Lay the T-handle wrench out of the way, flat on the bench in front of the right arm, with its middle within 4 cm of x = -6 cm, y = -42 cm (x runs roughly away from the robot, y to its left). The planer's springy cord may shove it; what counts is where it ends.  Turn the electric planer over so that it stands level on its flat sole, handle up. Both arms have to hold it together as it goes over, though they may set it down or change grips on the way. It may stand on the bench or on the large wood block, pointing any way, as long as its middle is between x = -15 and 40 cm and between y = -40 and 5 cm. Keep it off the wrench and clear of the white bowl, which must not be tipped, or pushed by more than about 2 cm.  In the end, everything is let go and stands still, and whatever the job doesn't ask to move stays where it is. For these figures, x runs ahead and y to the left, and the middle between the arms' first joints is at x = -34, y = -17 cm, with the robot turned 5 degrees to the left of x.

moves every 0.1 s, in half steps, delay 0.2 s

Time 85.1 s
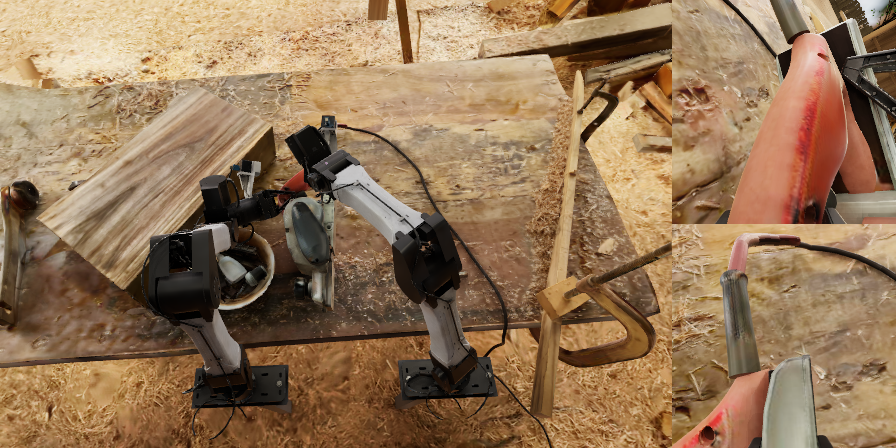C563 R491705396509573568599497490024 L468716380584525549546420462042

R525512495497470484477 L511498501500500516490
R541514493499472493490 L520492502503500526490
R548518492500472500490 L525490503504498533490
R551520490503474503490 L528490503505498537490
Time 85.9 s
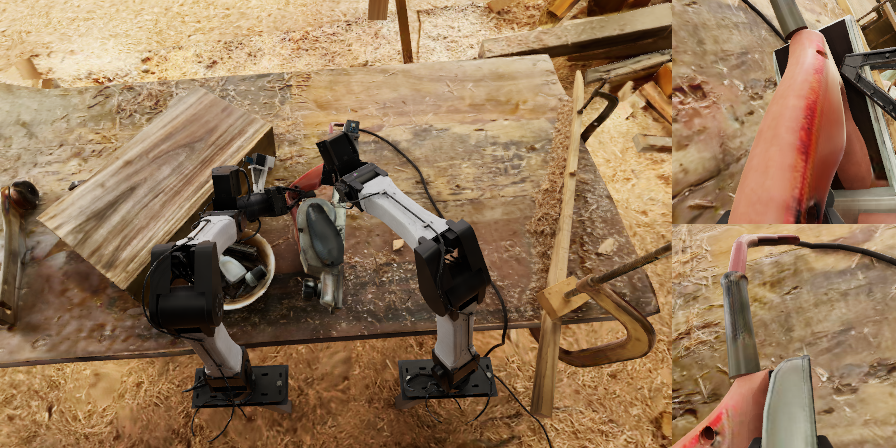C563 R499707395493570572598519491024 L474713379578540548559430460041

R548532489507478505490 L528498506508498542490
R548538489505480506490 L526504507508498542490
R547542488505482506490 L528506509507500543490
R545548489505482506490 L528510509507500543490
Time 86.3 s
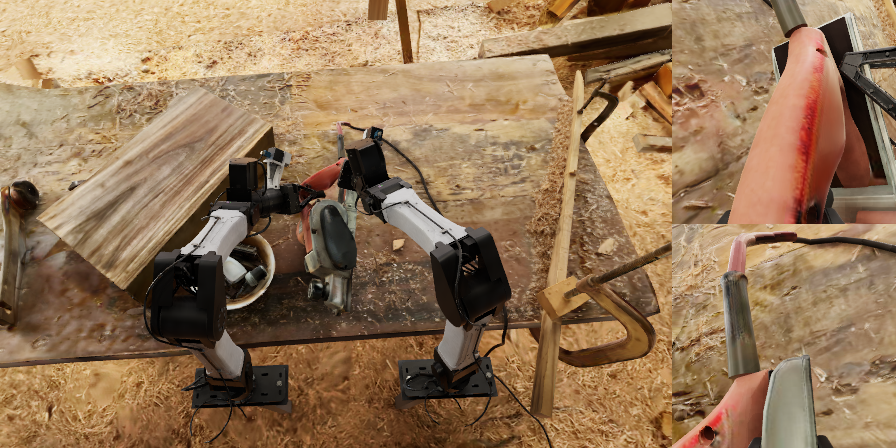C563 R506709395481565574593536492024 L479711379571552548571443458041

R544552488502484506490 L525512508507500543490
R541556484502486506490 L525516508507502543490
R542558482502486509490 L526516507506504546490
R538556480505486509490 L525516505506504546490
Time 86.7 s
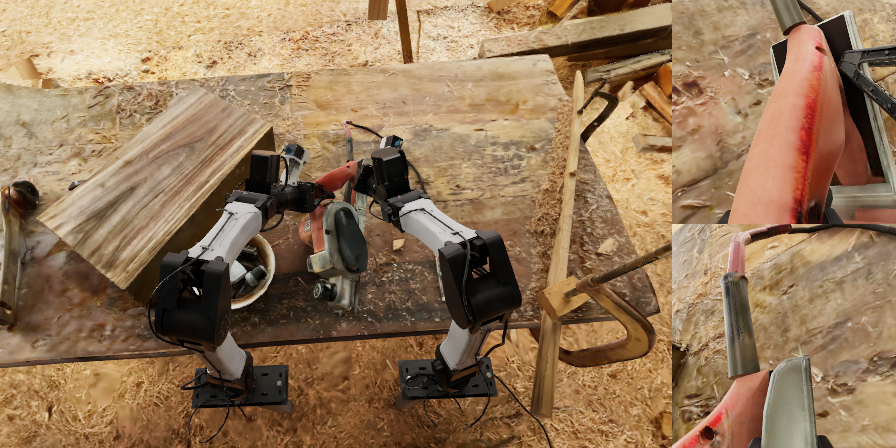C563 R512714394470559575585552493025 L486711378561564547579456458041

R535554480505486509490 L522514505506506546490
R529552482508486509490 L519512505508506548490
R527550483509486511490 L518510509511506548490
R517538486510486502490 L509508511511506540490
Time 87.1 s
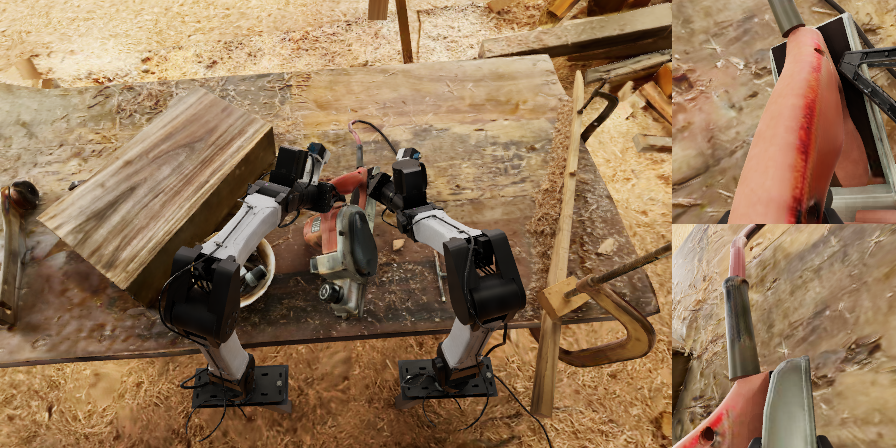C563 R518720393462555575574566489024 L493712377549575544585469457041

R516530487513486500490 L506506513515508537490
R512526490513488497490 L506504513515510534490
R514528489514488499490 L507504512516512536490
R511524491514488491490 L500504516514512530490
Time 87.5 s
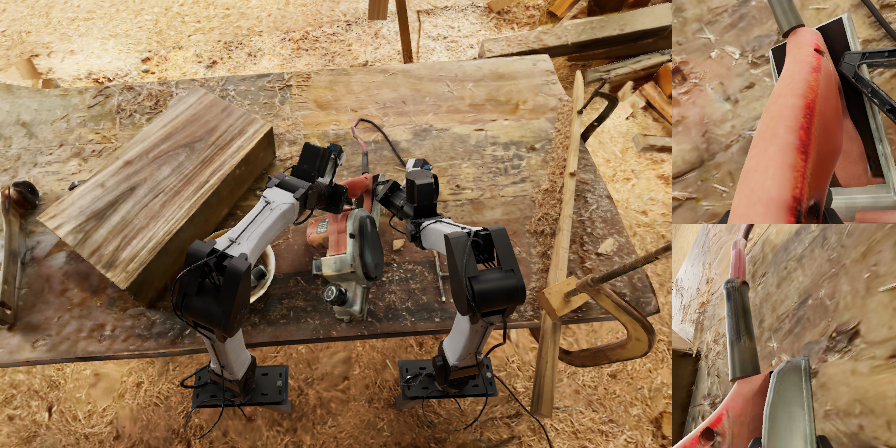C563 R521725391456550575564576487024 L497713376539582543588481457041

R508522491515488490490 L497506515514512527490
R508522491514488489490 L499506514514514527490
R510524490515490490490 L501508514514514530490
R510526490514490491490 L503508513514514530490
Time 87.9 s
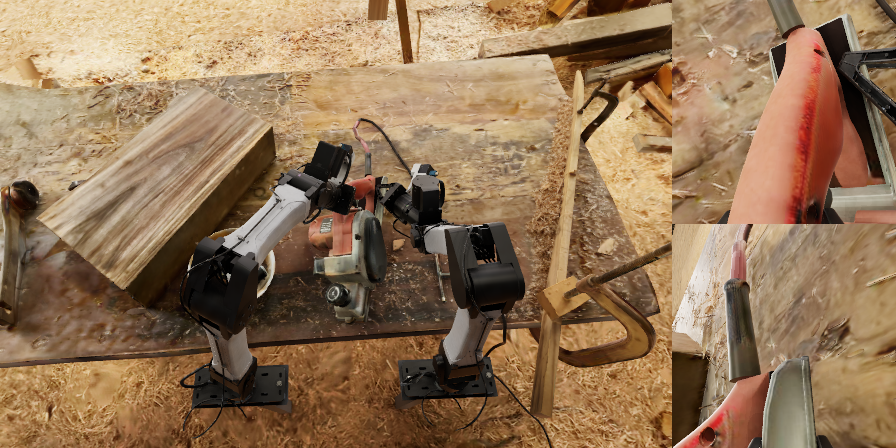C563 R523727391453545576557581487024 L500713376532584543589488456041

R508524488514490489490 L500508513514516527490
R507522489514488486490 L497508515513516526490
R504518492513488482490 L491508515512514521490
R501516492514488479490 L490508516514514520490
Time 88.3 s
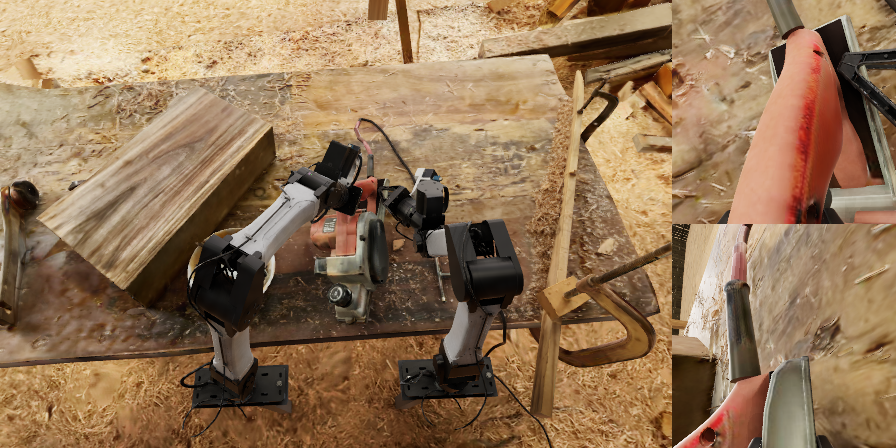C563 R524729390451542577551585487024 L502713376527586543589494455041

R501514492512488477490 L487508516512514518490
R501514492512488477490 L487508516512514518490
R501514492514488476490 L487508516512514518490
R501514492512488477490 L487508516512514518490
R501514492514488476490 L487508516511514517490
R501514492514488476490 L487508516511514517490
R501514492514488476490 L487508516511514517490
R501514492514488476490 L487506516511514517490
R501514492514488476490 L487506516511514517490
R499514493512488477490 L487506516511514517490
